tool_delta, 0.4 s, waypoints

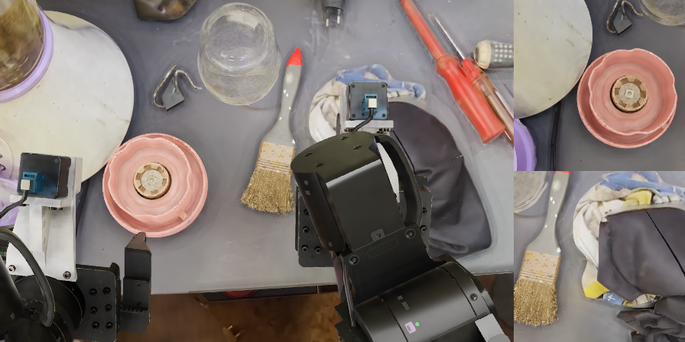R 84 663 117, 0 85 52, 100 -1 0, 59. L -147 635 67, 8 80 60, 99 -2 -11, 95. Camera 824, 0 98 20, 100 0 0

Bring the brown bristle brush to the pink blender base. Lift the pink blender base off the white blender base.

R476434602490515515499 L484521588481524521500
